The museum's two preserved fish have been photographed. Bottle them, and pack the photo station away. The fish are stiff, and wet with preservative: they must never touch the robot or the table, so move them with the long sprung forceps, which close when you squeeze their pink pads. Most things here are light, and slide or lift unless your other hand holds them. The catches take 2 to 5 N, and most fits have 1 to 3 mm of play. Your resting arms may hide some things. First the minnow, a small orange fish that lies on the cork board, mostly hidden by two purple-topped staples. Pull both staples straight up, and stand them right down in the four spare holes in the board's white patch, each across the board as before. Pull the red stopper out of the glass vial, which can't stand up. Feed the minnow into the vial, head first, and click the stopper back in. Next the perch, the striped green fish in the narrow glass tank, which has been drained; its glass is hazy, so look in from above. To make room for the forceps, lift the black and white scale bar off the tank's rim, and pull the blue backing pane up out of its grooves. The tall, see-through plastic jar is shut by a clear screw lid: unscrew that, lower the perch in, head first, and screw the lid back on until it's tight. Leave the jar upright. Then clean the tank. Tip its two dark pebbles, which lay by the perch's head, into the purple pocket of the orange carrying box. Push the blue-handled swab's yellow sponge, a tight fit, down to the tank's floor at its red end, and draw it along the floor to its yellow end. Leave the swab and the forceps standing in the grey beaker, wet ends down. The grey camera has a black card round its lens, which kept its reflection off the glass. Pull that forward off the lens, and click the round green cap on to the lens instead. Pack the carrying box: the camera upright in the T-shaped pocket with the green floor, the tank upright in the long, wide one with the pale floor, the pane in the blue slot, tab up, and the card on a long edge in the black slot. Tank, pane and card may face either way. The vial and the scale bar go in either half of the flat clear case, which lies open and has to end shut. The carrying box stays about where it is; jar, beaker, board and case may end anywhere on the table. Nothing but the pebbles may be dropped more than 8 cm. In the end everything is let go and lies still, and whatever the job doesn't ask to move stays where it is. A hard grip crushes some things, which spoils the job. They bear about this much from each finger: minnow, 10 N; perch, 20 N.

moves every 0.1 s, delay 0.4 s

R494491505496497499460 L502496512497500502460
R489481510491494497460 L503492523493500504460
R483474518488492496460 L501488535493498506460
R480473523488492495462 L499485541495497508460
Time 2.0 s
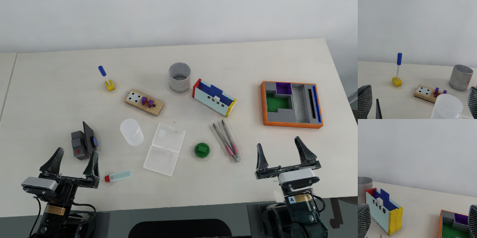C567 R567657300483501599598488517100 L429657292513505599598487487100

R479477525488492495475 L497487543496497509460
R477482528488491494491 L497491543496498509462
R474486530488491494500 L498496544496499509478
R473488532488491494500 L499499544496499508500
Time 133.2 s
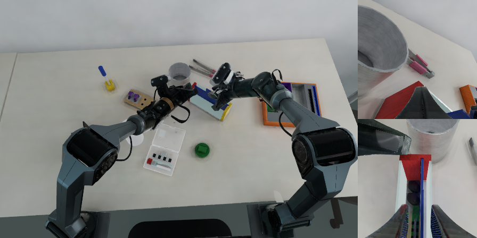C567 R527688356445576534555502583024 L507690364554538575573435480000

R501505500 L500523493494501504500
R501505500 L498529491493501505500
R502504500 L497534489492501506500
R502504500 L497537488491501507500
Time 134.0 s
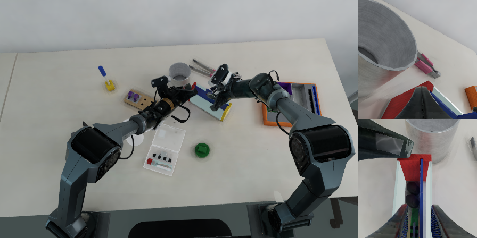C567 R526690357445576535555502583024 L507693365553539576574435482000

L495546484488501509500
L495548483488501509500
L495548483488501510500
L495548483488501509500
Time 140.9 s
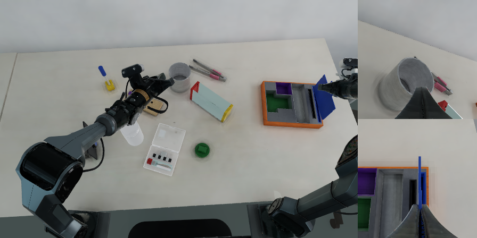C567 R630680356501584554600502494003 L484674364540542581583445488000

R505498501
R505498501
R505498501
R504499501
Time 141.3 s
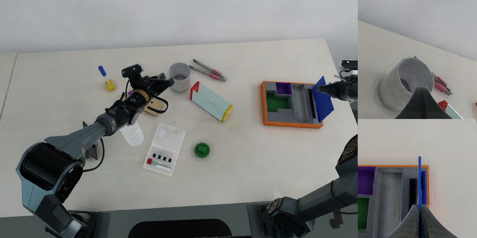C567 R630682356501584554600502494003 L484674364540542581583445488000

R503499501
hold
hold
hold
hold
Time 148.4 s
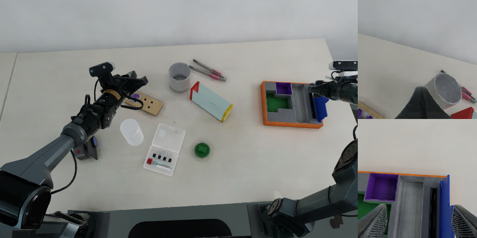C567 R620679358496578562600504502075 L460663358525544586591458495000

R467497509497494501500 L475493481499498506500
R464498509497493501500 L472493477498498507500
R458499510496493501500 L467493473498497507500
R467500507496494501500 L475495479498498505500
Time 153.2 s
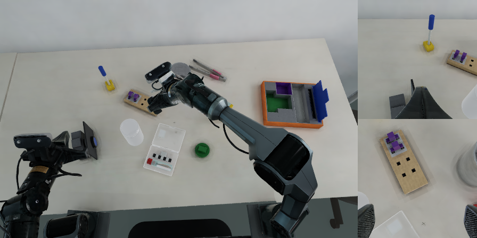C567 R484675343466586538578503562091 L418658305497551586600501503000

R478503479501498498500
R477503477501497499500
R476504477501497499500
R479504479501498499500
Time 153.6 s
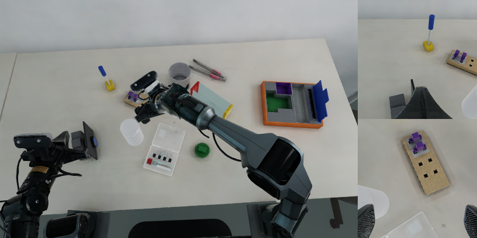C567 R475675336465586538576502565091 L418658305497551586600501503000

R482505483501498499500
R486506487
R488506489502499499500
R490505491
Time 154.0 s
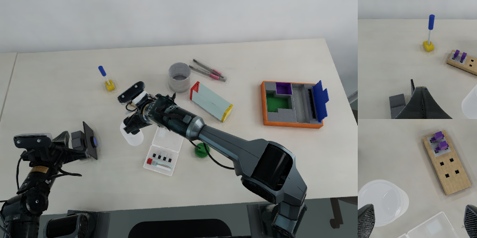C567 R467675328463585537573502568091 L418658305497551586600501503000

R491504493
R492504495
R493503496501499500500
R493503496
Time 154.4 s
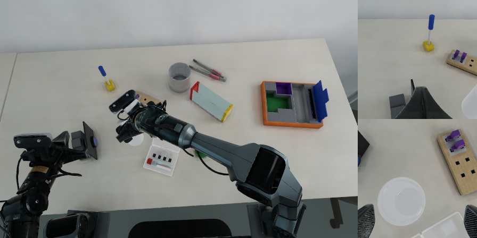C567 R462677323463585537572502569091 L418658305497551586600501503000

R493502496
R493502496
R495501498
R498501500
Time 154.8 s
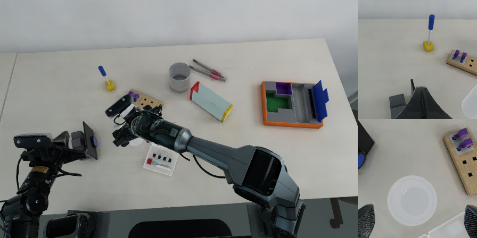C567 R460678320463585537572501570091 L418658305497551586600501503000

hold
hold
R497507504502499499500
R496513506
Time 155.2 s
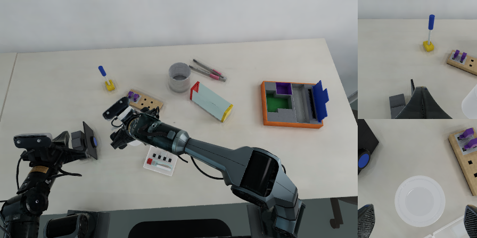C567 R458678319462585536571502570091 L418658305497551586600501503000

R496514506
R496513506
R497511506
R498510505
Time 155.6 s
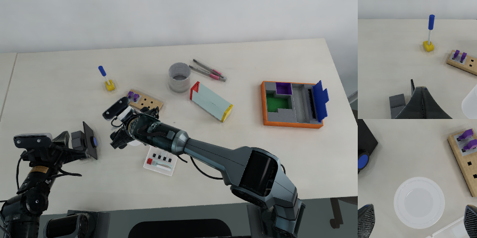C567 R458679320462585537571501570091 L418658305497551586600501503000

R499506505
R499506505
R500507505
R500507506
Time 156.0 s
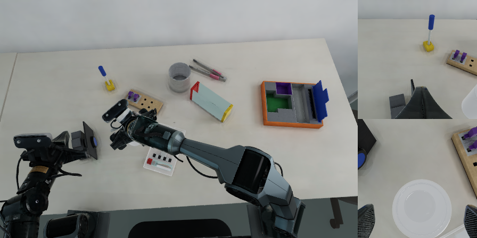C567 R456684320463585537570500571091 L418658305497551586600501503000

R500508506
R500505505
R501503504
R501500504
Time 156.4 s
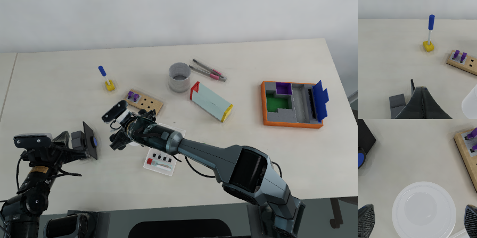C567 R455686321462585537570500572091 L418658305497551586600501503000

R501499504
R502499504501501500460
R502500504501501500460
R502500503501501500460
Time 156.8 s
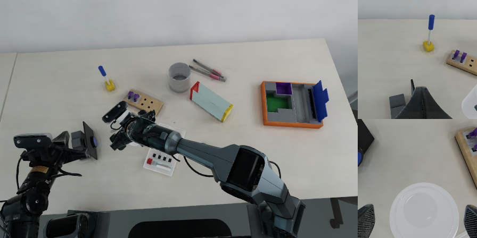C567 R455688321462585537570500572091 L418658305497551586600501503000

R501500502500501500460
R501501500500500500460
R501501500500500500460
hold
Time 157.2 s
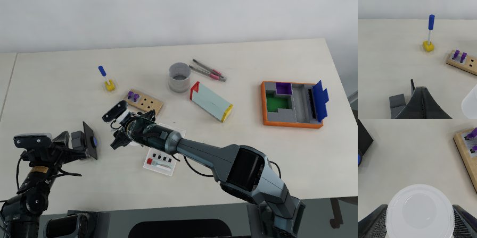C567 R455688322463585537570500571063 L418658305497551586600501503000

hold
hold
hold
R501490498 L495502506501499505540
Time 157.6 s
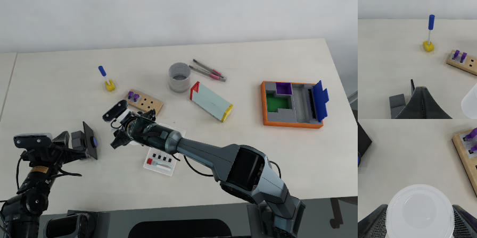C567 R455688322462585538571500571063 L418658305497551586600501503000

R502480497500499500490 L490505511501499509540
R512473491498493502490 L493504518503502514540
R520466485497487505490 L499505523504505516540
R518471486497488505490 L502505518504505513540
R521476485498487506490 L509504516504507511529
R526480484499487507490 L515504515504509509512
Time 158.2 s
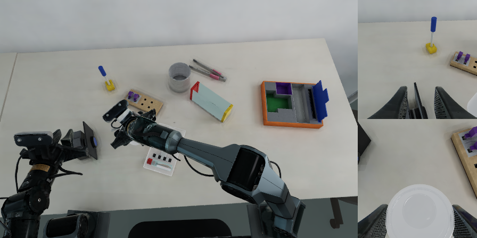C567 R456687322463585537570499571063 L417658307495549587600506503036

R530481483500486507490 L518504515505511509500
R531480483501488508490 L520504514505511509500
R532481483502489509490 L521504513505511509500
R534483483502490509490 L522504513505511509500
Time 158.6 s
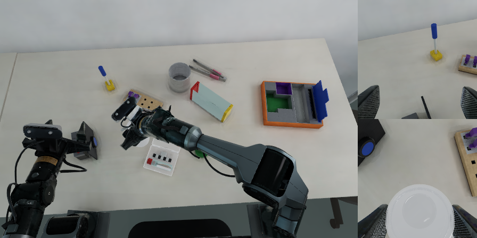C567 R464679318455585529560505580063 L418658313494545589598520496085

R534485483503491509490 L524505511506512509500
R534487481503492509490 L526505509506512508500
R534488481504492509490 L526505508506512507500
R533490478504492509490 L528505505505512505500
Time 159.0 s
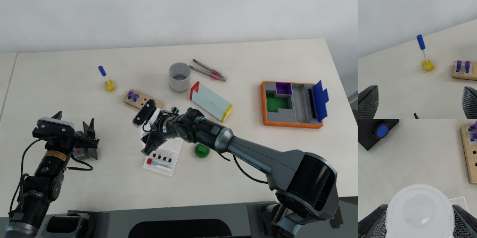C567 R476674313446581521549510587063 L424658318502539592594530485087

R532492476505493510490 L531506503504514503500
R530493475505493510490 L533507500503515503500
R527494473507493512490 L536508497502516502500
R525494470508493513490 L539509493502517501500
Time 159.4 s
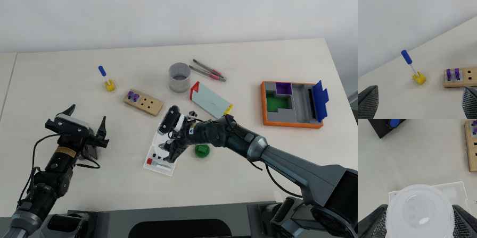C567 R490672307438576518540512591063 L432658322512534593588539474087

R520494472507494512490 L534509493501515500500
R516495471509494513490 L536512489500517500500
R515496468511494514490 L538513486499518499500
R510497472509494512490 L532512487498516499500
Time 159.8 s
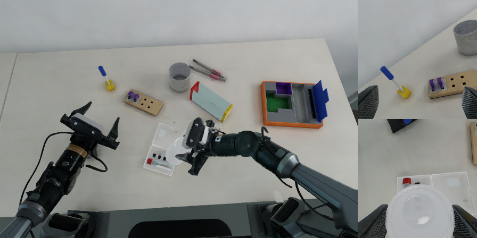C567 R501671299429568517532511594063 L443660323526531591582543462087

R503495483506496508490 L533513483497516499500
R498492493502497506490 L535514480496518499500
R496492496501498504490 L530514482497515499500
R496493496500498503490 L530515478496516499500
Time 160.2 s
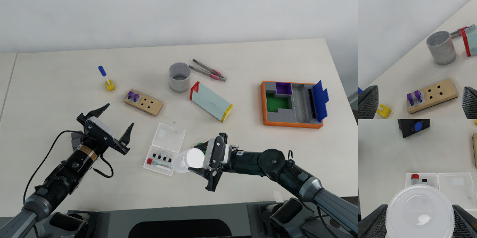C567 R509672290420557520527504596063 L455662321542530585573544448087

R496494495500498503490 L532516475494517498500
R496494496499498503490 L527515477494515498500
R496495496499498502490 L527516474493516499500
R497496497 L527517470493517499500
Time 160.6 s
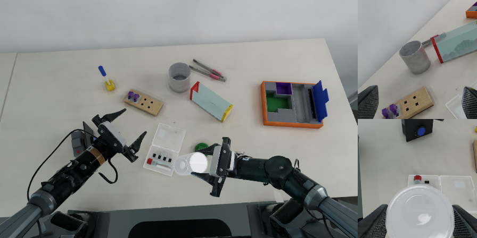C567 R510672289418553521526502597063 L465664317557531576564542435087

R498497499 L523516474493514499500
R499498500 L523517471492515499500
R499498501 L523518467491517499500
R499498501 L519516471492514500500
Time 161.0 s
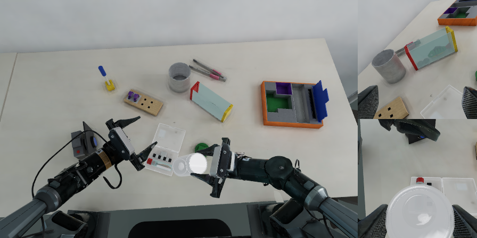C567 R510671288417552520525503597063 L474667311569533564552538424087

L518516469491514500500
L516516469491514500500
L515516470491513500500
L510512477493510500500
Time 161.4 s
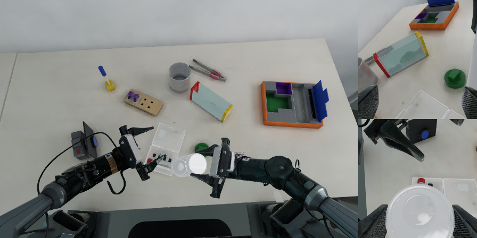C567 R509670287417552519524503597063 L483671303579536549539532414087

L509511481493508501500
L508511483494507501500
L509511484494506501500
L508508487495506500500
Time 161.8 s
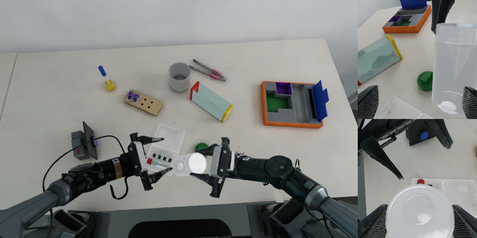C567 R509670288417552519524503597063 L488674295585538535527526407087

L507507489495505500500
L506506490496504500500
L506505490496504500500
L506505490496504500500
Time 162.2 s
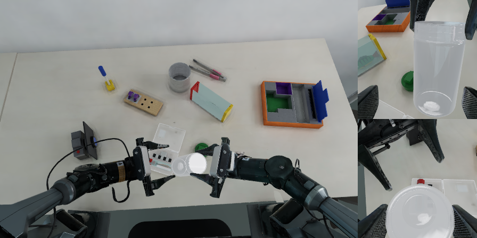C567 R509670288417552519524503597063 L491677291587541527520522404087

L505505492496504500500
L503504494497503500500
L502503495
L501502496
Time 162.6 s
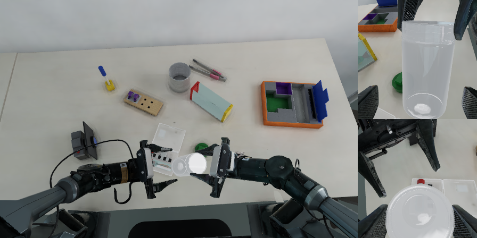C567 R509670288417552519524503597063 L493678288588542523516519403087

L500502497
L500502497
L500502498
hold
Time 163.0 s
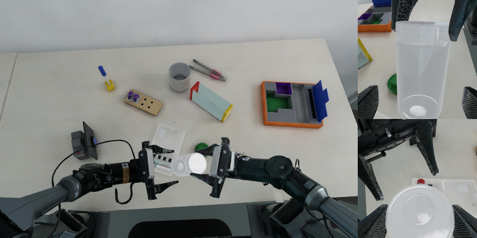C567 R509670288417552519524503597063 L494679287588542520514517403087

hold
hold
hold
L508505502501500500500
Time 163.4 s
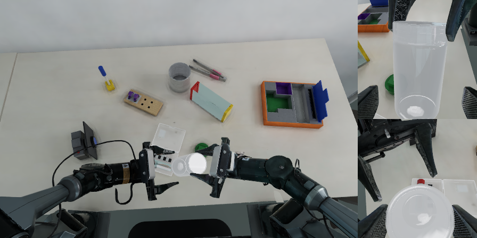C567 R509670288417552519524503597063 L494679287589542519513516402087

L516508505
L515506506
L516503507
L515503506
L515503505
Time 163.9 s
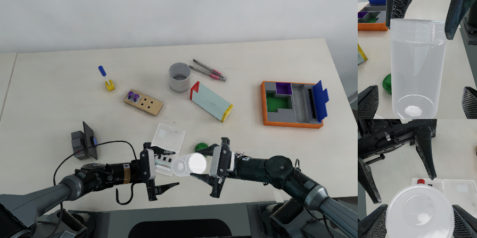C567 R509670288417552519524503597063 L495681286589543518513515402087

L513502505502499499500
L509500504
L508500504
L508500504
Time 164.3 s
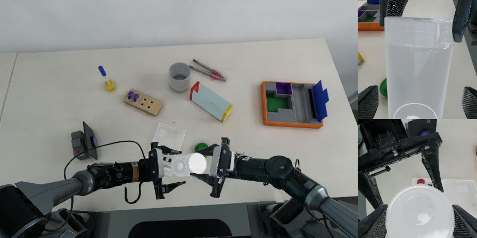C567 R509670288417552519524503597063 L500683288588543518512515402087

L507500503
L508500503
L509500503
L508499503
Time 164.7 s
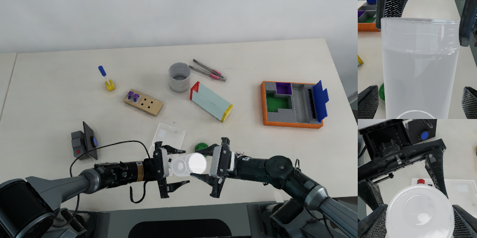C567 R509670288417552519524503597063 L503685289588543518513516402087

L505498503
L502498503
L502498502
L502498502
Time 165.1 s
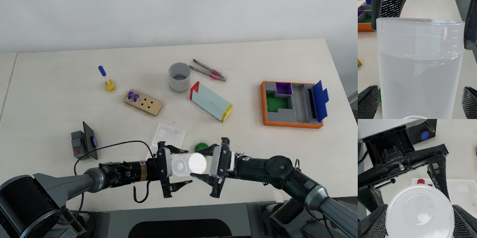C567 R509670288417552519524503597063 L505686289588543518513516402087

L502498502502500499460
L501498502502500500460
L501499501501500500460
L500499500500500500460
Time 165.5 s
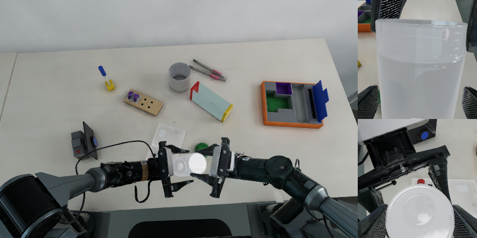C567 R509670288417552519524503597063 L506686289588543519513516402087

L500499500500500500460
L500499500500500500460
hold
hold
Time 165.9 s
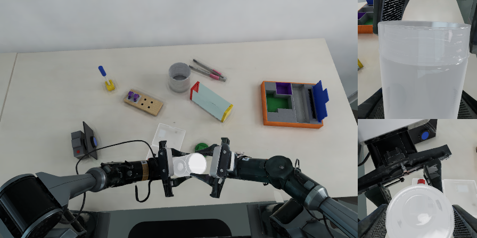C567 R509670287417552519524503597063 L506685290589542519513517402063

hold
hold
R500500500500500500520
R500500500500500500520
R500500500500500500516
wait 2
